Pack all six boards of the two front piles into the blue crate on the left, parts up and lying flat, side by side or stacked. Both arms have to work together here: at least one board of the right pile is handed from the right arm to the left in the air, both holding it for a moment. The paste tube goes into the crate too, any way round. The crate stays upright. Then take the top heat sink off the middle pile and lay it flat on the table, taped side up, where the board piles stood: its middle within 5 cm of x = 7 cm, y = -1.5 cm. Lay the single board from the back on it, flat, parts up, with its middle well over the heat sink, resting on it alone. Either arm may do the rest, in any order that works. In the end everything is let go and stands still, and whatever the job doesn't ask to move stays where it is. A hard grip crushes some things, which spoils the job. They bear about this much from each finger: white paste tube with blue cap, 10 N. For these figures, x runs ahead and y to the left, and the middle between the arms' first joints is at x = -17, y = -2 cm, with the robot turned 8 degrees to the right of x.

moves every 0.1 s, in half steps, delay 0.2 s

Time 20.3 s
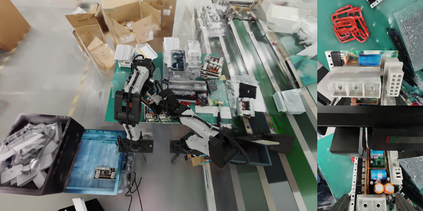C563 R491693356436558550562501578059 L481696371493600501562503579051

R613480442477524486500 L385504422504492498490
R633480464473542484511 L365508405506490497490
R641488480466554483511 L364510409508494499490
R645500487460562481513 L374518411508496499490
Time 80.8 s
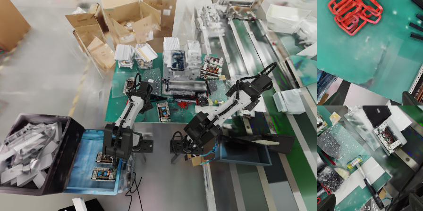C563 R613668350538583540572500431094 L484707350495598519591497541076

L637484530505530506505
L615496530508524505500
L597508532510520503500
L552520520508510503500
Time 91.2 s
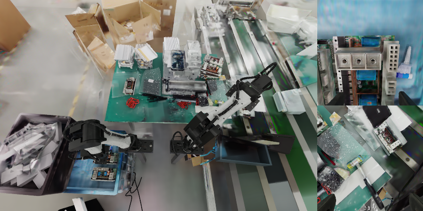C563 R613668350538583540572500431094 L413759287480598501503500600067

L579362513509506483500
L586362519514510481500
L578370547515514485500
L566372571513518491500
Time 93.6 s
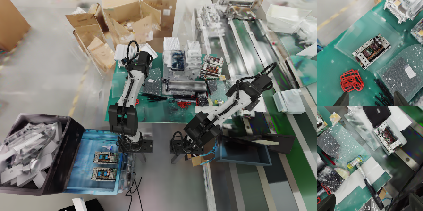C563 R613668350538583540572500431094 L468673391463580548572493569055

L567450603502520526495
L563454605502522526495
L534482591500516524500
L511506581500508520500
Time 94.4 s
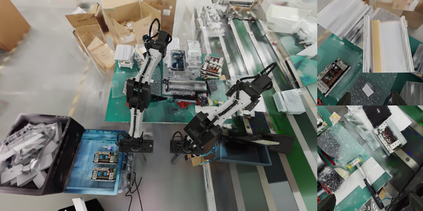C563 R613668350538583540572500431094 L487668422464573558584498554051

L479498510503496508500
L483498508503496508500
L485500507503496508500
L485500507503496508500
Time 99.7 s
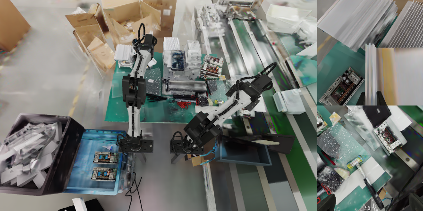C563 R613668350538583540572500431094 L468679419460577550583507556014

L531466437530540495490
L550458480534572493490
L561446511539588489490
L562440521543592488490
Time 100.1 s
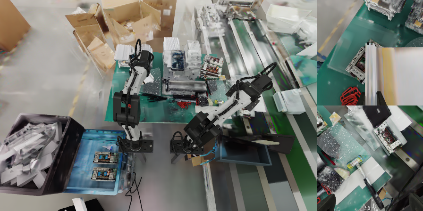C563 R613668350538583540572500431094 L467685395468581548590510543013

L556442519543588488490
L560446515541590490490
L565448514541590488490
L567450514543592488490
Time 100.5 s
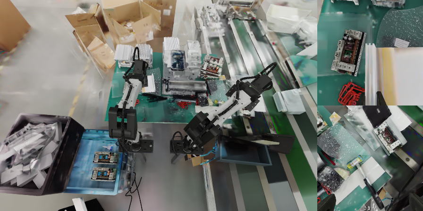C563 R613668350538583540572500431094 L473690387496583556600503503013

L567450512543592488490
L567452508543592488490
L567454504543592488490
L566460498541592488490
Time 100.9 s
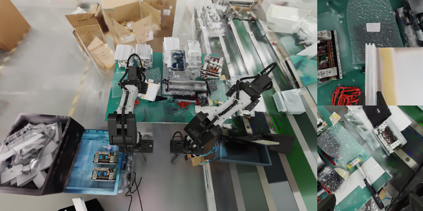C563 R613668350538583540572500431094 L480694382524582552593496464013

L563470490537592487490
L563484481529592487490
L560498475521592488490
L558500471519590488490
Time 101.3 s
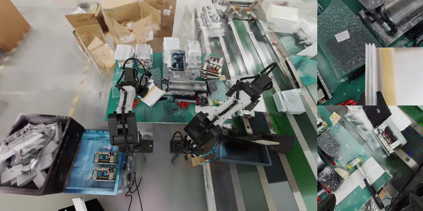C563 R613668350538583540572500431094 L487696376549577540566496425013

L552490477521590486490
L547480486523588486490
L542478500521580484490
L541484507517572483490
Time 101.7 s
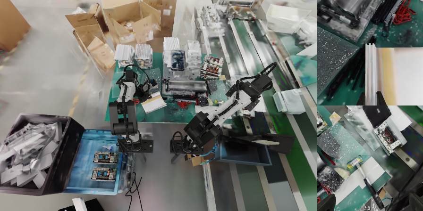C563 R613668350538583540572500431094 L492701371561577518534494406013

L543516508519550484490
L547546506521532484490
L542556500517516484490
L533560509513508485490
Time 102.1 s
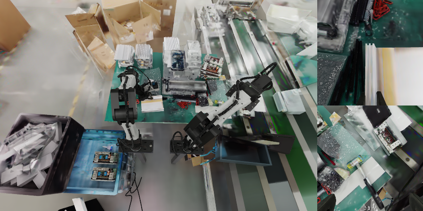C563 R613668350538583540572500431094 L495707369565576502507497400013

L524544520513504485490
L522530524511502487490
L522508524513502487490
L522496524511502485490
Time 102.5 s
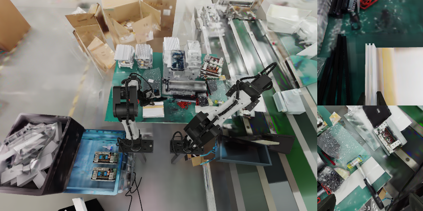C563 R613668350538583540572500431094 L496718366566575499504495400013

L522488520511502485490
L522488518509502485490
L522486518509500485490
L521486516509500485490
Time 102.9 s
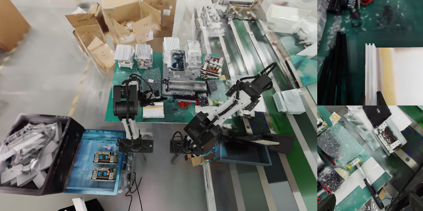C563 R613668350538583540572500431094 L496719367566575500504496400013

L519488514507500487490
L515492509503500492490
L508496505
L504498502
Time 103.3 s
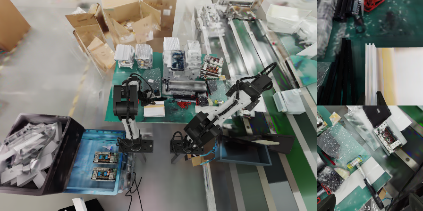C563 R613668350538583540572500431094 L498718369569572502503500400013

hold
hold
hold
hold
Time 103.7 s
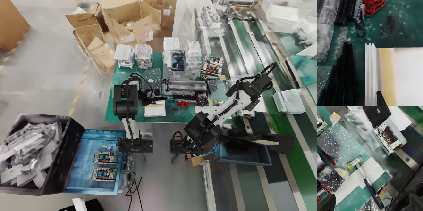C563 R613668350538583540572500431094 L499718369570571502503500400013

L498510500
L498522500
L498522500500500500528
L500518498500500500528
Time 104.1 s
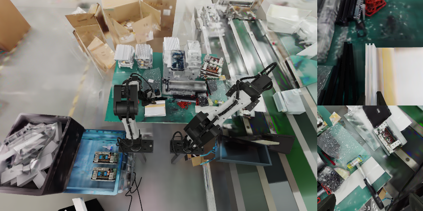C563 R613668350538583540572500431094 L499718369570571503504500400013

L498508500502500502521
L496508500
L494508501
L494508501
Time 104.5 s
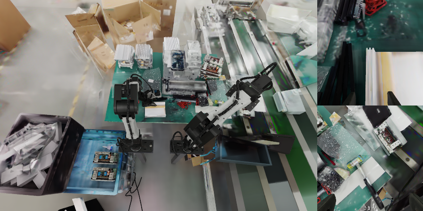C563 R613668350538583540572500431094 L499719369572570503504499400040

L494480497498500504500
L491450493496500504500
L466426507487472517507
L442404527484444527507
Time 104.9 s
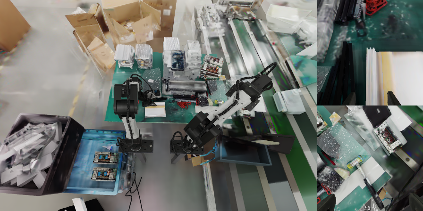C563 R613668350538583540572500431094 L499719369572570502504498400040

L418406545485426535510
L400422553483418538506
L387456558481414538510
L381476563481414538507
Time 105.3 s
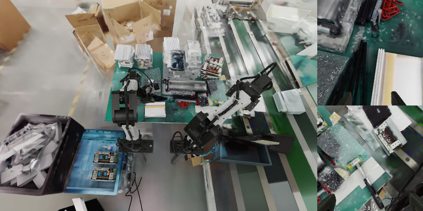C563 R613668350538583540572500431094 L491706376559579518535496406053

L379484565483414538510
L378482571485414535506
L380488571481414532509
L381498564472414526506
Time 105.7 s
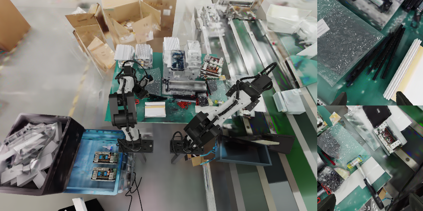C563 R613668350538583540572500431094 L479704383540587528564495424064

L381502559470412525508
L382500552468412525505
L390496548472418525508
L398496549476424522506
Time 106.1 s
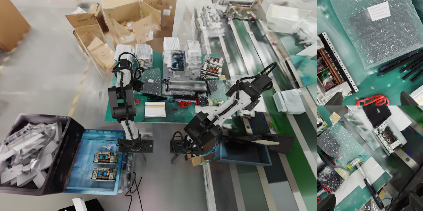C563 R613668350538583540572500431094 L464706395519594528591493459075

L411506538480440520505
L422516527483454517500
L439524509487470515500
L450526502491482513500
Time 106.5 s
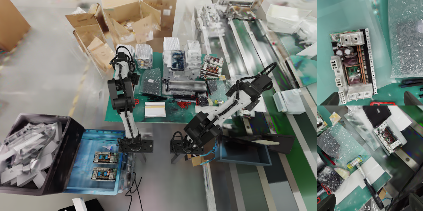C563 R613668350538583540572500431094 L456708403508597523599495485081

L460512501495488512500
L462502503499492512500
L464498503499492512500
L466498501499492512500
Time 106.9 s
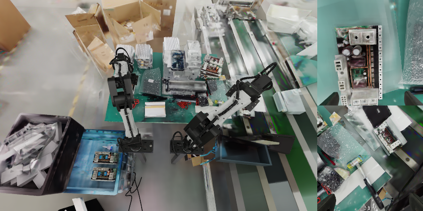C563 R613668350538583540572500431094 L455711403508598520599495488081

L466498501499492510500
L466498501499494510500
L470498501499494510500
L480498504501498508500
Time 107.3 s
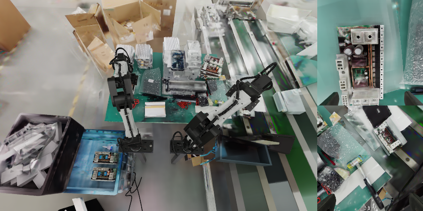C563 R613668350538583540572500431094 L453711402506598520599496490081

L491494507
L497494508
L499494506
hold
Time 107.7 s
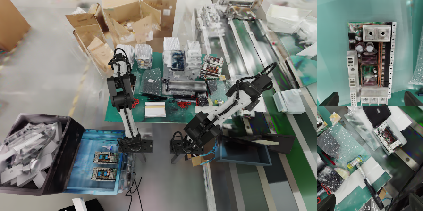C563 R613668350538583540572500431094 L450711402502598519600499492081

hold
hold
L495514512
L490528523504500500500
L490546521
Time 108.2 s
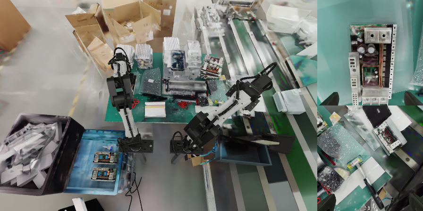C563 R613668350538583540572500431094 L450711403502598520600500492081

L491552517
L497546508504500500500
L502546496500500500500
L501536494
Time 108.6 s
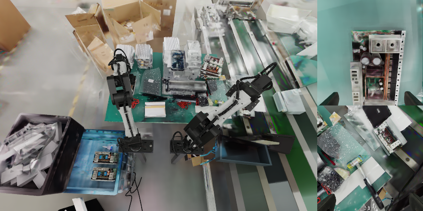C563 R613668350538583540572500431094 L449717406502598520600500492081

L501526494
L502518496
L503516494
L503516492
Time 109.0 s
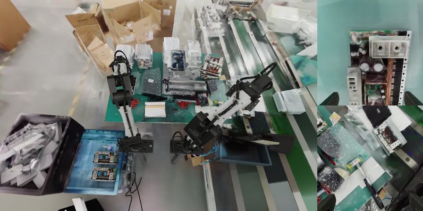C563 R613668350538583540572500431094 L449719406502598520600500492081

L503514494
L502506498
hold
hold
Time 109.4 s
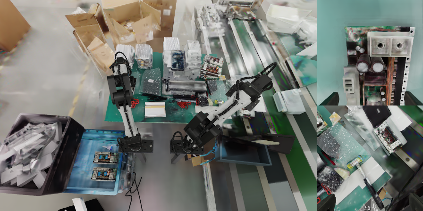C563 R613668350538583540572500431094 L449721405502598519600500492081

hold
hold
hold
L500498500500502500460
L500498500500502500460
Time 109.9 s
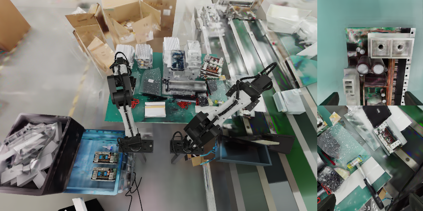C563 R613668350538583540572500431094 L449721405502598520600500492081

L500498500500500500460
L502498500500502498460
L502498500500502498460
L502498500500500498460
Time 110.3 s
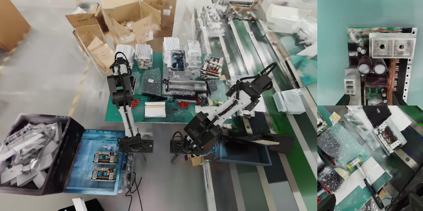C563 R613668350538583540572500431094 L448721405501598520600500492051

L505470488494500497490
L506442475488500497490
L511388483496496498490
L515342493504492500490
L549348462510486501490
